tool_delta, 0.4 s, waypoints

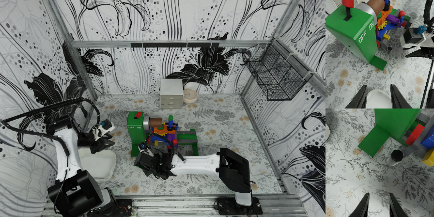R -76 806 316, -33 81 49, 82 -1 57, 32. L -243 656 357, 63 70 34, 48 0 -88, 33. Camera 884, 0 77 64, 100 0 0

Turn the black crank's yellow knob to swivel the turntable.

R445559448465511550499 L501500500500501500499
